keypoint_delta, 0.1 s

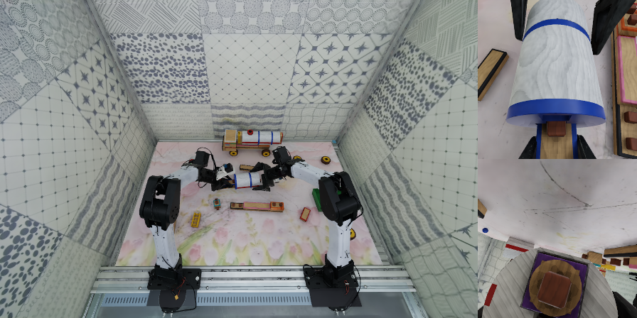R 78 809 519, -79 61 6, 12 25 -96, 87. L -42 815 508, 79 60 11, 14 -1 -99, 31. Camera 894, 0 78 63, 100 0 0

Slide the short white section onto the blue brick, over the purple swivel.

R500500500500499504501501496 L500500500497498529506498467
